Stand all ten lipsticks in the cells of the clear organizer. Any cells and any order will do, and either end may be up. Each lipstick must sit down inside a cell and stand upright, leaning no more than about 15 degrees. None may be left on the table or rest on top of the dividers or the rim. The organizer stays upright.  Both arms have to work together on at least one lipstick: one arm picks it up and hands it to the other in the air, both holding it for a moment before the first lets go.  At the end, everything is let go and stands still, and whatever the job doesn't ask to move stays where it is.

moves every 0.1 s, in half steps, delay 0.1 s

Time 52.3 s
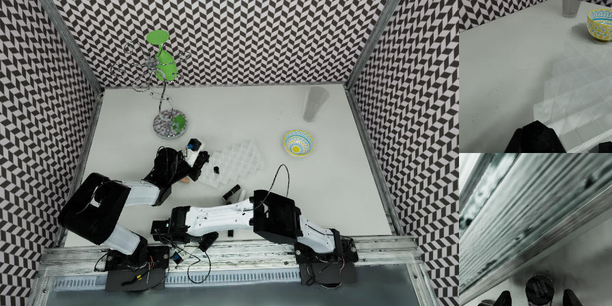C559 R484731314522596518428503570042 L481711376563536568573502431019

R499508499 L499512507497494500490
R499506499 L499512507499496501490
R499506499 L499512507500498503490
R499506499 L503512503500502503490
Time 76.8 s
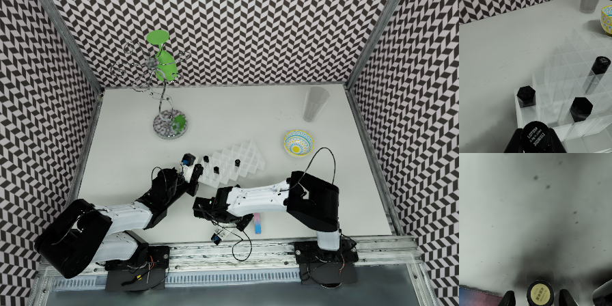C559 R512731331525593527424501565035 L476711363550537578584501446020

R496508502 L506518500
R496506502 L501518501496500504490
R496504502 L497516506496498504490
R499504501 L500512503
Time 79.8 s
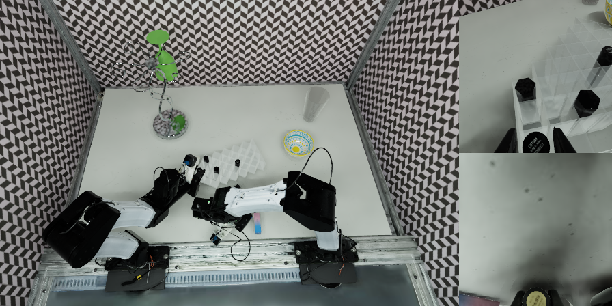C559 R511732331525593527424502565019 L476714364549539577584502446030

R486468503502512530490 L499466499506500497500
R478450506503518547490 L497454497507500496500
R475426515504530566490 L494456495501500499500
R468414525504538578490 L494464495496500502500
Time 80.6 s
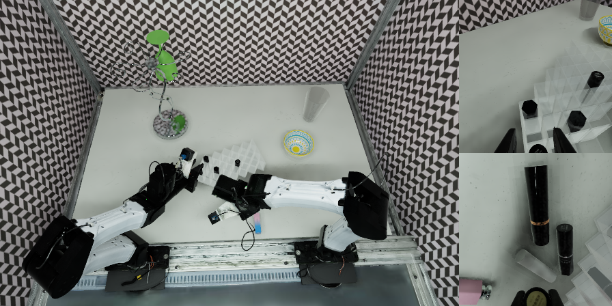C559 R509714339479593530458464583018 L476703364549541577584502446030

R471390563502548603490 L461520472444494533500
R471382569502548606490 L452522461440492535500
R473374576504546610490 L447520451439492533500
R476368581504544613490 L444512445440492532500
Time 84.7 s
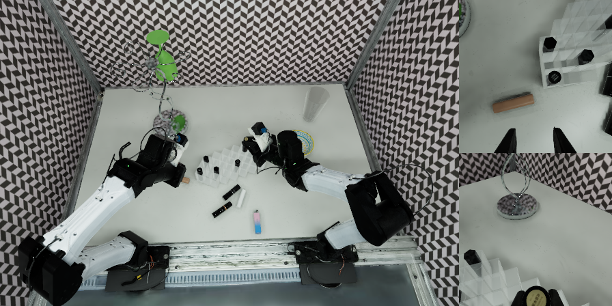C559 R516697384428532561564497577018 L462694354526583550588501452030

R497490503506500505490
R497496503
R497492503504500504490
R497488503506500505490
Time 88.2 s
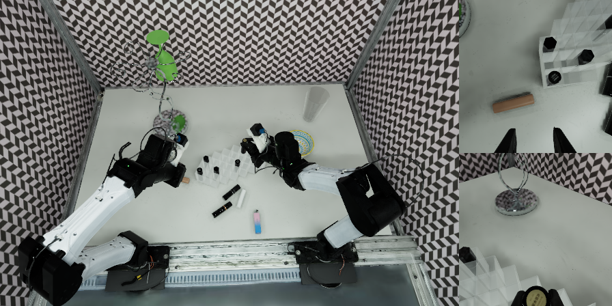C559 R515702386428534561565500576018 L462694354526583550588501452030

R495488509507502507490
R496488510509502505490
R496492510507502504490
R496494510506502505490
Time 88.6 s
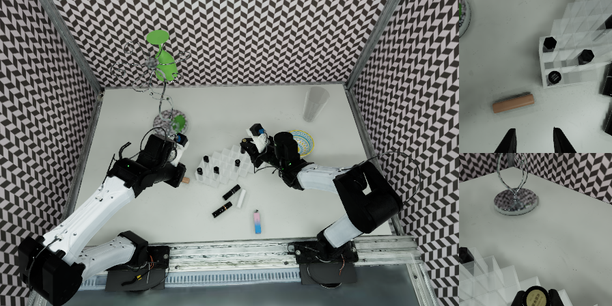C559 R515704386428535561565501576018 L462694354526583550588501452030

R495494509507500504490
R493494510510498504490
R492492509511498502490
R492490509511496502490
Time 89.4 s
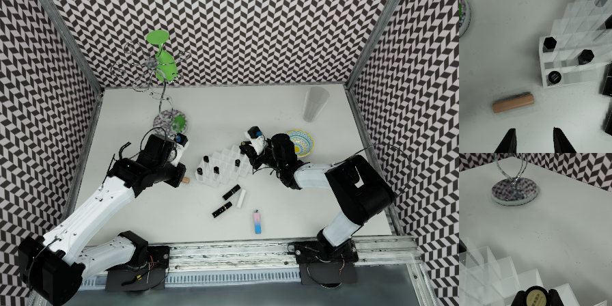C559 R514710386429538559564501577018 L462694354526583550588501452030

R492490506511496502490
R492490506511496502490
R492490506510496504490
R492490506510496504490
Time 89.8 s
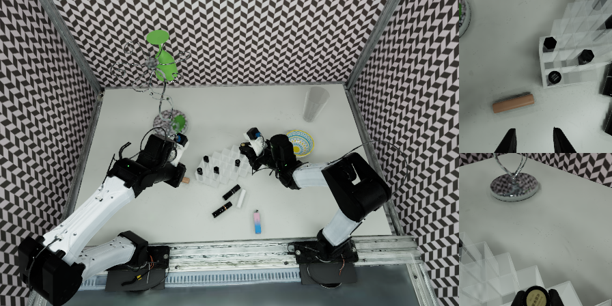C559 R514712387429539559564500577018 L462694354526583550588501452030

R493492507507498504490
R493492507507500504490
R493492507507500504490
R493492510507500504490
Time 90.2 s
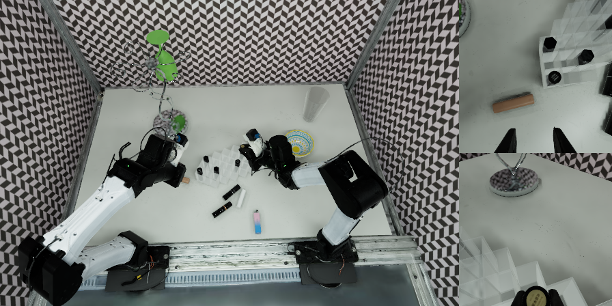C559 R514715387429541558564501577018 L462694354526583550588501452030

R496490510509500505490
R496488510509500505490
R496490507507500504490
R497494503503500503490
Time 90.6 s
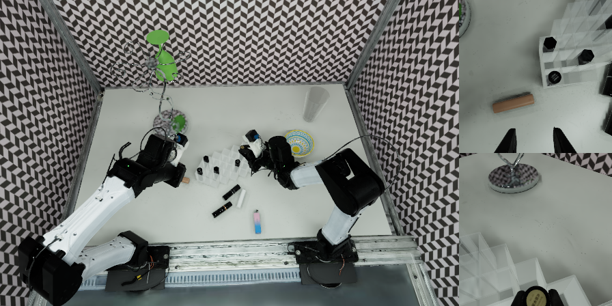C559 R514716387429541558564501577018 L462694354526583550588501452030

R499500501500500500490
R500500500
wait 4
R500500500500500500514 L499492501501500499500
R500500500500500500511 L497482503506500497500
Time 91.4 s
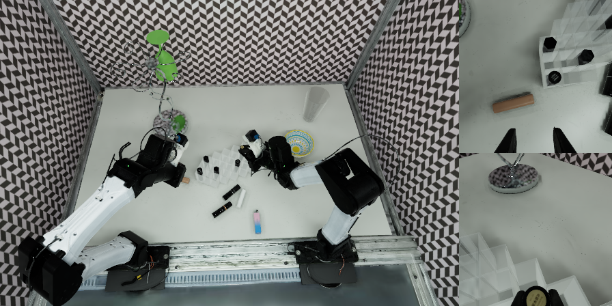C559 R514716387429541558564501577020 L462694354526583550588501452030

R500500500500500500508 L480478509507492496500
L465478514507486496500
L437490520504474498500
L422502525499468501500
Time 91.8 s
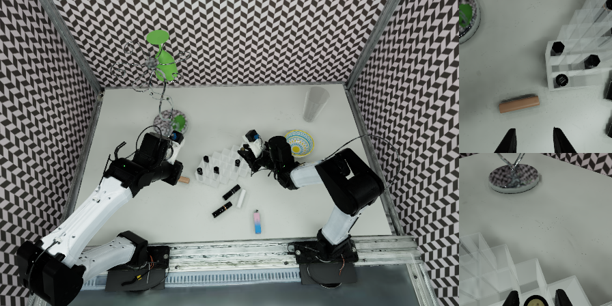C559 R514716387429541558564501577029 L458692356523581554591501459030

R500492500 L421512522496468502500
R500484500504500501500 L428516515493472502500
R500468494507500498500 L449516507493480502500
R501452490508500494500 L466516501494488500500
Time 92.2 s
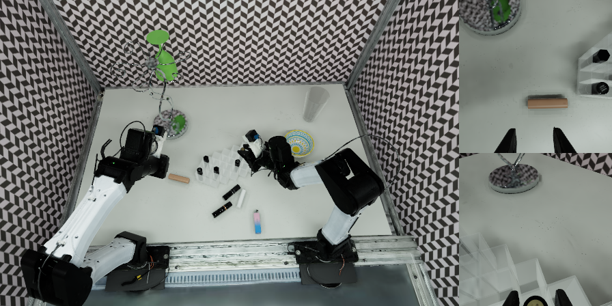C559 R514716387429541558564501577029 L446693360513582556597501476030

R499436483511498488500 L483512498496494502500
R494426478514496485500 L493510496
R482442461510490474500 L497510494
R477464448504488463500 L497510494
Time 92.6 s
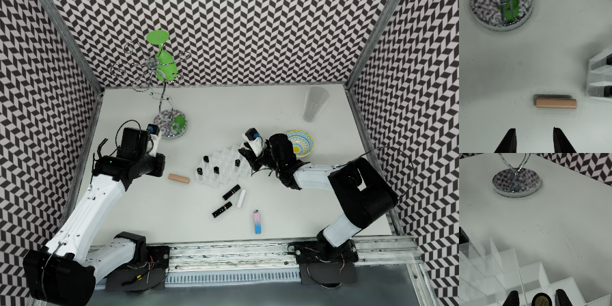C559 R513707383430543557562495579029 L444693361512582556598501478030

R472482425500480448504 L497510494
R471492408498474438500 L497510494
R477500393498466429506 L497510494
R485508387496462422500 L498510496
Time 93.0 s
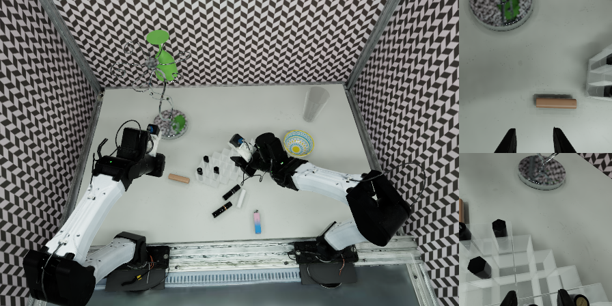C559 R504703370435560547546482587034 L444693361512582556598501478030

R492520391496458414500 L498508496
R497528395496456408500 L498508496
R504542405494454404500 L498508496
R513556408492452400500 L500508497
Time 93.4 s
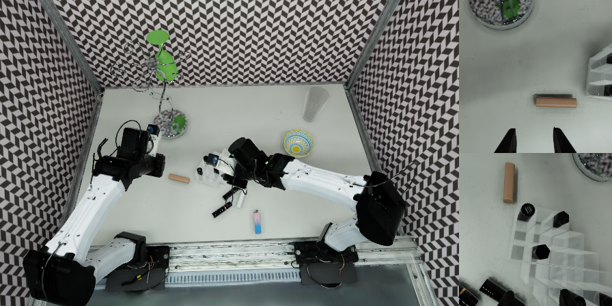C559 R496702354452582532514471595036 L444693360512582555598501478030

R523556414495450400500 L500508497
R526548417497448401500 L500508497
R524542424500448409500 L500508497
R523536431500450415500 L500508497
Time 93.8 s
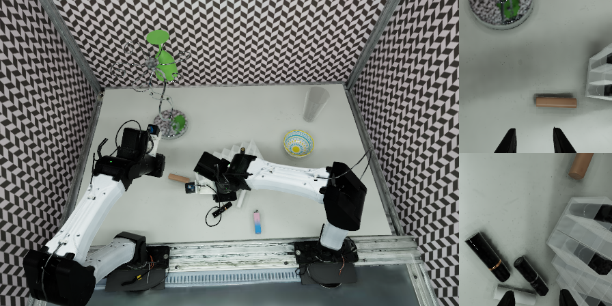C559 R492710342486597521476476594036 L444693360512582555598501478030

R525536444502456425500 L500506497
R522532453502460433500
R519534465503468448500
R516534474500474456500
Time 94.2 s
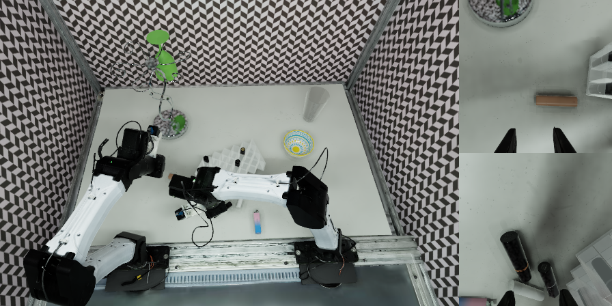C559 R489717334510597521452487587036 L444694360512583555598501478030

R516526485500482467500
R515520492501488476500
R518508495501490482500
R515500495501492487500
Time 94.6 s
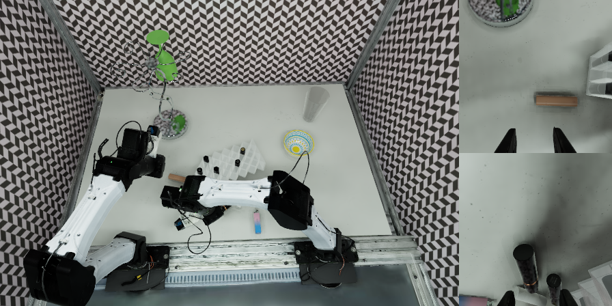C559 R489722332519596521446492584036 L444694360511583555598501478030

R515496495501494490500
R514496494501494490500
R514496494501494490500
R514496494501494490500
R514496497501494490500
R514496497501494490500
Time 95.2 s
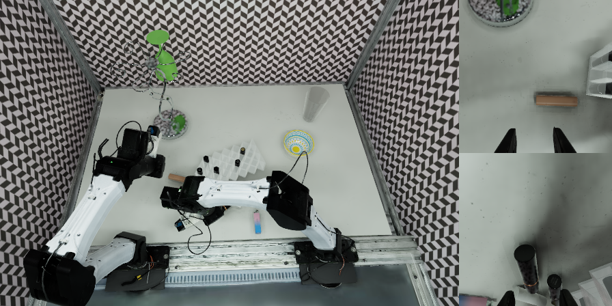C559 R489721332520596521445493583036 L444694360511583555598501478030

R511496497500496492500
R511498497501496493500
R508498497501496493500
R508500497501496493500
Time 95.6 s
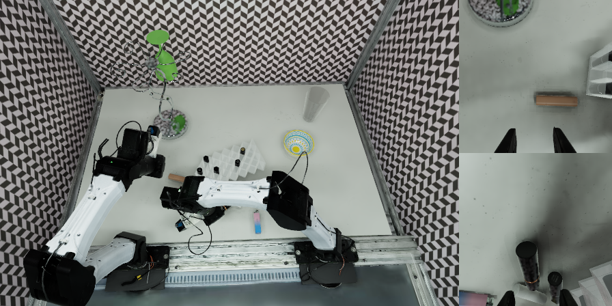C559 R490721332521595522444493583036 L444694360511583555598501478030

R510500495501498493500
R508500497500498494500
R510500498500498494500
R510500498500498494500
R510500498500498494500
R508500497500498494500
R508500497500498494500
R508500497500498494500
R508500497500498494500
R507500498500498494500
R507500498
R507500498
R507500498
R504508498
R503514500497496494500
R513528498497494489500
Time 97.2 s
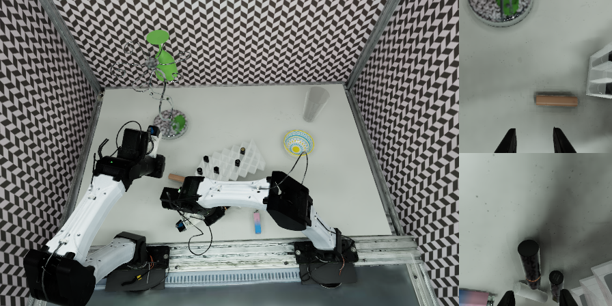C559 R490721332522595521444494583036 L444694360511583555598501478030

R521540495494492483500
R514542497495494485500
R506542500494494486500
R504542501495496487500
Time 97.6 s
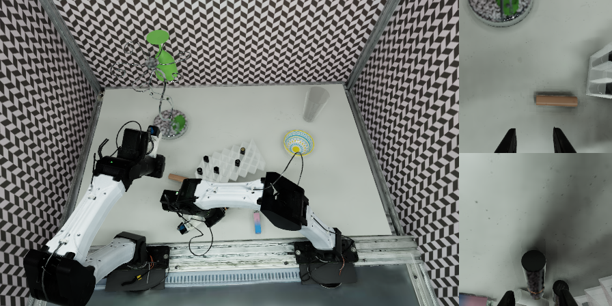C559 R491727332527594520442499581036 L444694360511583555598501478030

R501538501497498489500
R501526501498500493500
R499518501
R501510501
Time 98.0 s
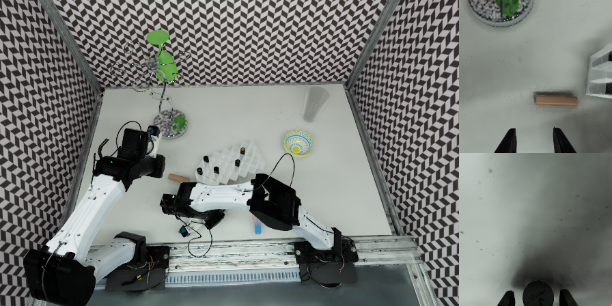C559 R492732331532593519441503581036 L444694360511583555598501478030

R499506501
R500504503
R501502501
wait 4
R501502501499500499473
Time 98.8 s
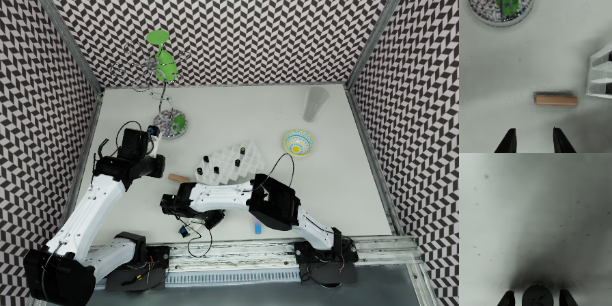C559 R491732332531593519441503581036 L444694360511583555598501478030

R501502501499500499473
R501500501499500499486
R503500500499500499491
R501500499499498499491
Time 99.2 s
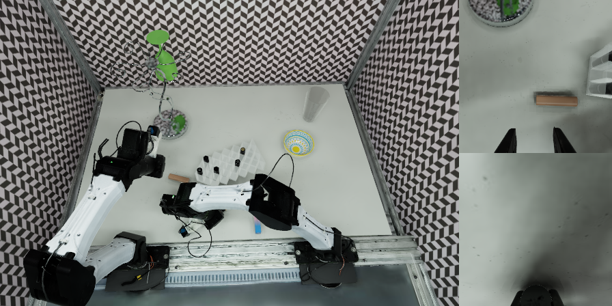C559 R491732332531593520441503581019 L444694360511583555598501478030

R501500499500498497491
R497492500500502506490
R494484503500504511490
R488464507501512528490
R478444512501518545490
R473414526502530568490
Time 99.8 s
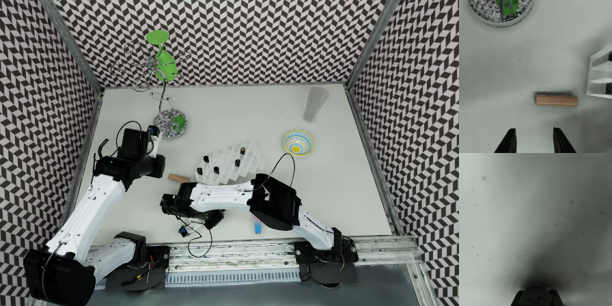C559 R491731332527594519442499582019 L444694360511583555598501478030

R469390539504540583490
R476378555503546593490
R482378563505550597490
R492382570505550600490
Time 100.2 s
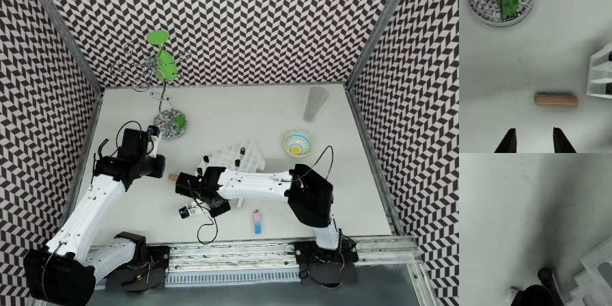C559 R493715340494598520465479591019 L444694360511583555598501478030

R498384572505550603490
R500380576506548607490
R500374579511548611490
R503372585514544614490
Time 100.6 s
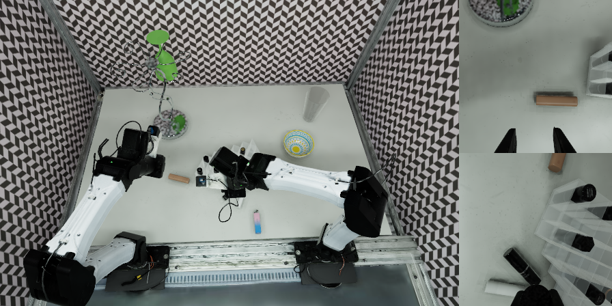C559 R501702351460587530503468595019 L444694360511583555598501478030

R509370590518542615490
R520378598521540613490
R530382602525538611490
R537400595526532598490
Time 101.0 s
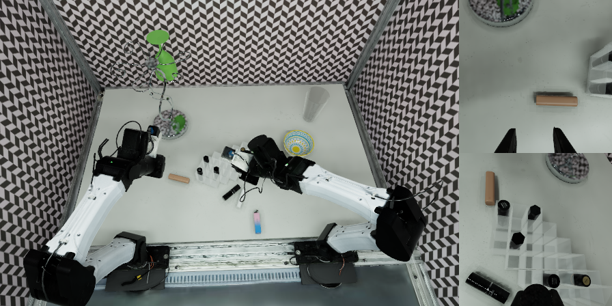C559 R510694365438561549542473587019 L444694360511583555598501478030

R542412586527526588490
R536426567524518574490
R534438551521512566490
R521460536514506552490
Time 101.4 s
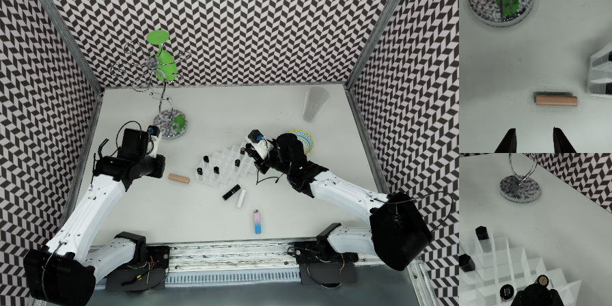C559 R520694378433539563564485576019 L444694360511583555598501478030

R514484524507502539490
R502490513507500528490
R497486506506498522490
R493472502510496518490
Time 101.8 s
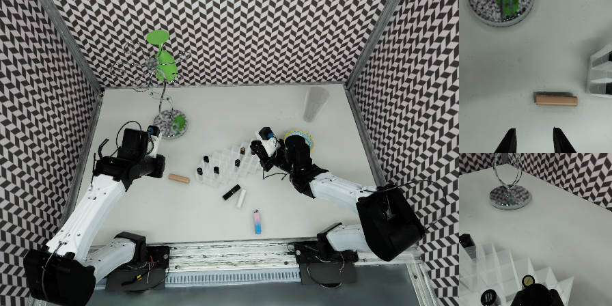C559 R523699381432535564567495574019 L444694360511583555598501478030

R493464502512496517490
R494462500513496515490
R494466500512498514490
R497468500510498512490
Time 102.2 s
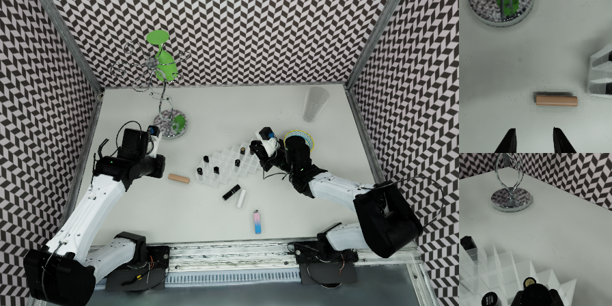C559 R522698381431533564567496574019 L444694360511583555598501478030

R497470500510498512490
R497470500512498511490
R496470499510498510490
R496470499510498510490
R496470499510498510490
R497470500510498510490
R499470499510498510490
R496470499510498510490
R496470499510498510490
R497470497510498510490
R499470499510498510490
R497470497510498510490
R497470497510498510490
R496472499510498510490
R496470499510498510490
R497470497510498510490
R499470499510498510490
R499470499510498510490
R496472499510498510490
R497472497510498510490
R497472500509498511490
R497476500509498511490
R497478500507498510490
R497478500507498510490
R497476500510498510490
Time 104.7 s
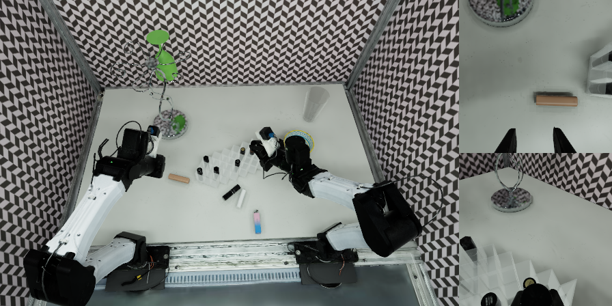C559 R522699381431534564567496574019 L444694360511583555598501478030

R497474500510498510490
R497474500510498510490
R497472500510498510490
R497470500510498510490
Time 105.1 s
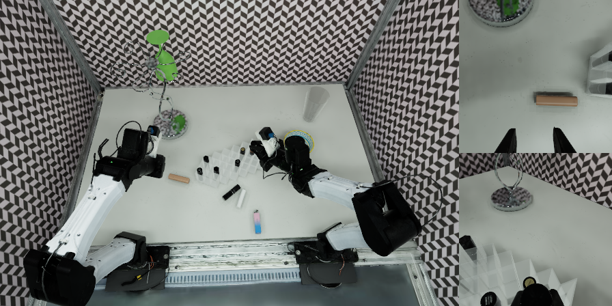C559 R522699381431534564567496574019 L444694360511583555598501478030

R497470500510498510490
R497470500510498510490
R497472500510498510490
R497472500510498510490
R497472500510498510490
R497474500510498510490
R499476499509498508490
R499476499509500508490
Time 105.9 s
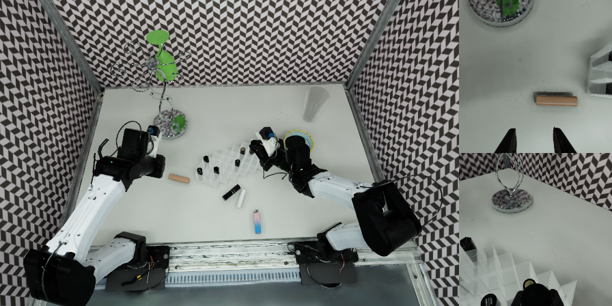C559 R522699381431533564567496574019 L444694360511583555598501478030

R499478499507500510490
R499478499507500510490
R499478499509500508490
R499478499509500508490
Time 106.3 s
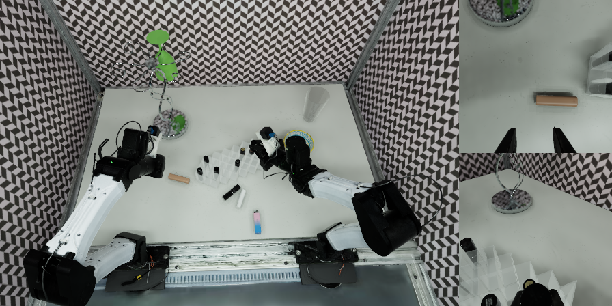C559 R522699381431533564567496574019 L444694360511583555598501478030

R499478499507498507490
R499478499507498507490
R499478499507498507490
R499478499507500507490
R499478499507500507490
R499478499507500507490
R499478499507500507490
R499478499507500507490
R496480504507500507490
R495482509507502507490
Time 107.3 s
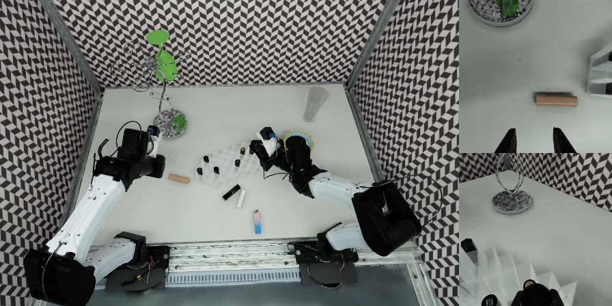C559 R522698381430531564567497574019 L444694360511583555598501478030

R495488511504502507490
R495496514502502507490
R495506514
R495508511
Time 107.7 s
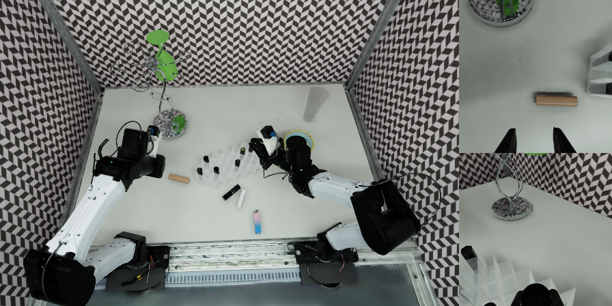C559 R522697382430529565567498574019 L444694360511583555598501478030

R495506509500502503490
R496508507499502501490
R497512509
R497516509499500499490
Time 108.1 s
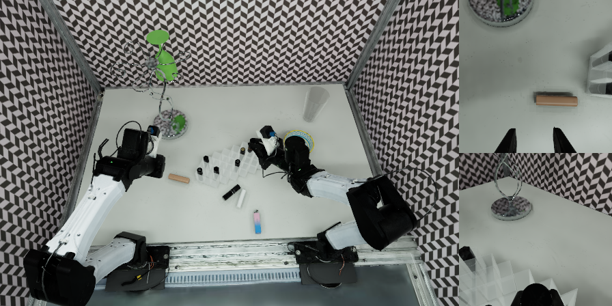C559 R521699383430529565568499574019 L444694360511583555598501478030

R497518509
R497518509
R493516507500498497490
R492516503501496496490
